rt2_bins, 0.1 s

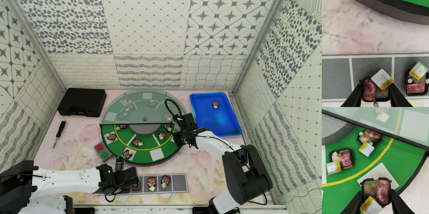R 345 -167 68, 47 22 -86, 42 -91 0, 43. L 123 105 27, 27 -1 -96, 2 -100 1, 42. Camera -110 -61 874, 63 -1 -77, -1 -100 1

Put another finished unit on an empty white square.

0 126 129 123 128 128 127 188 128 128 127 128 129 127 102
